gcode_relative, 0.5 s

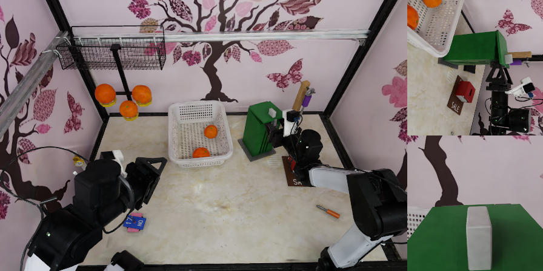R 472 -196 228, 94 33 -3, 33 -94 0, 61. L 180 188 369, 77 -48 -42, 23 -39 89, 61. Camera -139 77 873, 65 -1 -76, -2 -100 -1

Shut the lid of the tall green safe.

T1 G91 G1 X-1.9 Y-1.1 Z-17.9 A0.0 B-0.4 C0.0 S61.5
T2 G91 G1 X0.0 Y0.0 Z0.0 A0.0 B0.0 C0.0 S60.3
